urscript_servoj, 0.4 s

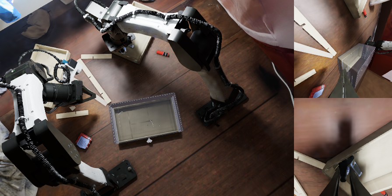R joints 26 126 99 -57 4 29, 406 -65 30, 12 -2 -99, -6 -100 1, 22. L joints -4 112 81 -82 40 33, 274 124 99, -34 -62 -71, -33 -63 70, 0. Camera 46 56 856, 15 -10 -98, -56 -83 0
servoj([0.4526, 2.2021, 1.7283, -0.9915, 0.0701, 0.5089]) # right
rq_move(196) # right
servoj([-0.0690, 1.9602, 1.4190, -1.4288, 0.6940, 0.5709]) # left
rq_move(255) # left

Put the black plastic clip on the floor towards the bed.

servoj([0.4520, 2.1818, 1.8842, -1.1688, 0.0694, 0.5066]) # right
rq_move(209) # right
